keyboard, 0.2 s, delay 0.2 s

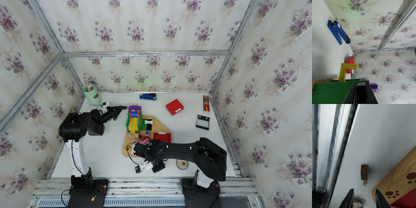R 7 820 229, 8 100 4, -39 0 92, 31. L -251 759 601, 74 -1 67, 0 -100 -3, 14. Camera 887, 0 77 64, 100 0 0

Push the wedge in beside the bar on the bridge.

L> d3 r1 x14
